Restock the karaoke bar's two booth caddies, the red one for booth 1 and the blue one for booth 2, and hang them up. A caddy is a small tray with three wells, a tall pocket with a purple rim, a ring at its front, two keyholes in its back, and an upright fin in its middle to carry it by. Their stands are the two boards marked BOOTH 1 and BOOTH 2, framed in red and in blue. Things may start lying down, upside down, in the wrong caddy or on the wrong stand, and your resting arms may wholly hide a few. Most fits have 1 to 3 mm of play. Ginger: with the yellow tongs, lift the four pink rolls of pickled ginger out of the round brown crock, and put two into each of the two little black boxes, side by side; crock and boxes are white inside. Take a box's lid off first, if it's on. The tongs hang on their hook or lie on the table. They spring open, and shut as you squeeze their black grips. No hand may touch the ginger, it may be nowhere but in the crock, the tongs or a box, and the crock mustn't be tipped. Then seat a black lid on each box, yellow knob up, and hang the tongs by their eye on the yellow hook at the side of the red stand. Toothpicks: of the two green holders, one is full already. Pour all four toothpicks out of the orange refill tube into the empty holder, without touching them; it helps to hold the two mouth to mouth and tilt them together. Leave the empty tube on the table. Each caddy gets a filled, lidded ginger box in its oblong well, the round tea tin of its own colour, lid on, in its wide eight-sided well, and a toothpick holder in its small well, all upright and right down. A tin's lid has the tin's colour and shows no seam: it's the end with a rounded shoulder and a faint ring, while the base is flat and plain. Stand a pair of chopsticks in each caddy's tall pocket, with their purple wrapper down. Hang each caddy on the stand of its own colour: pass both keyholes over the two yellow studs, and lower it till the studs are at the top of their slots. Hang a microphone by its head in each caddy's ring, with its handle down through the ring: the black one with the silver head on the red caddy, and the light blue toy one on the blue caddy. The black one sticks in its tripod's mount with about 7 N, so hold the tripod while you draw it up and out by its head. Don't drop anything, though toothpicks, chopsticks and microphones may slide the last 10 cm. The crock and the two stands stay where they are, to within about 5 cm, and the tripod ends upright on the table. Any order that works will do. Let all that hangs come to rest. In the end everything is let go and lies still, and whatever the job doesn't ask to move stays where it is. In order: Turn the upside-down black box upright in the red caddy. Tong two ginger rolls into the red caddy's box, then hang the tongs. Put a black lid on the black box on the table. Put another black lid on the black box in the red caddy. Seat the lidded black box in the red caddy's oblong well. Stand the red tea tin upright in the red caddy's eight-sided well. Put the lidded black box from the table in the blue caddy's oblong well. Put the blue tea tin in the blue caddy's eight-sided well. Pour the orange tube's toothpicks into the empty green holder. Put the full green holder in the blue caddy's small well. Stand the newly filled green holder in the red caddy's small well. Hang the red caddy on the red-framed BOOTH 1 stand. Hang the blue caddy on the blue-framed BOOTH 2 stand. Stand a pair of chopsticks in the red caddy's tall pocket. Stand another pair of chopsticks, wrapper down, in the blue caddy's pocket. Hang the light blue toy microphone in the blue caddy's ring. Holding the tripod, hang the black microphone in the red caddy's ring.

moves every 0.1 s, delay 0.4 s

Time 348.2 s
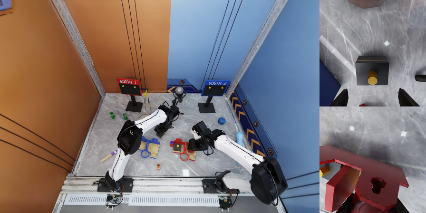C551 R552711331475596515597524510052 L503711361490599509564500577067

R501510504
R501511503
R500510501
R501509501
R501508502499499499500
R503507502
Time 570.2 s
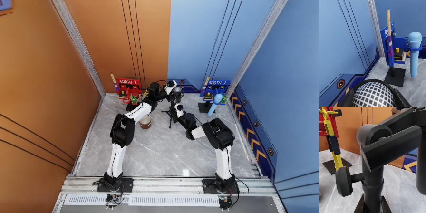C551 R522697401443505582582500557019 L532657412589505546543524413052

R502505500 L495451482504502497490
R500504498 L495455484503501498490
R499505498 L494456484503500498490
R498505497 L494456484503500498490
R498505497 L493455483503500498490
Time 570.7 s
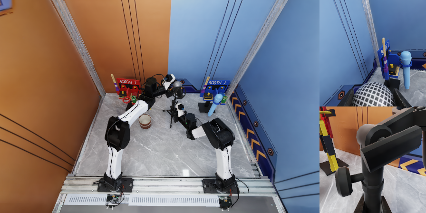C551 R524697402446505584584501554019 L530639406591499542542522412052

R498504497 L493455483503500498490
R497505497 L494458484503500498490
R497504497 L495464486503500498490
R497504497 L496469488503500497490
R497504497 L496471490503500497490
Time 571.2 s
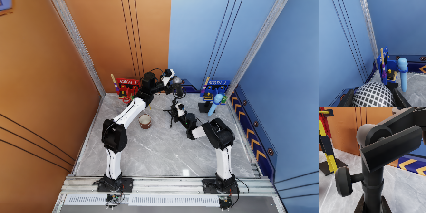C551 R524697402447505585585501553019 L528629402591499542541522412052

R497504497 L497472491504500497490
R497504497 L497471490504500497490
R497504498 L497471490505500497490
R498504498 L497471490505499497490
R498504498 L496470490506499496490
